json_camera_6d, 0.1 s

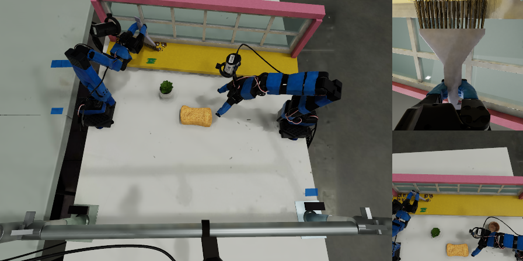R 80 -117 666, -66 4 75, 32 -89 32, 84. L -194 -353 683, 45 -87 20, -89 -43 14, 19. Camera 668, 2 -33 -94
{"right": {"position": [0.080, -0.117, 0.666], "rotation": [-0.682, -0.452, -0.575, 0.317, -0.891, 0.324], "gripper": 0.084}, "left": {"position": [-0.194, -0.353, 0.683], "rotation": [0.034, 0.236, 0.971, -0.891, -0.432, 0.137], "gripper": 0.019}}

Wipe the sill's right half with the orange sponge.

{"right": {"position": [0.133, -0.146, 0.667], "rotation": [-0.660, -0.558, -0.503, 0.468, -0.829, 0.306], "gripper": 0.089}, "left": {"position": [-0.192, -0.354, 0.687], "rotation": [0.037, 0.232, 0.972, -0.891, -0.432, 0.137], "gripper": 0.000}}
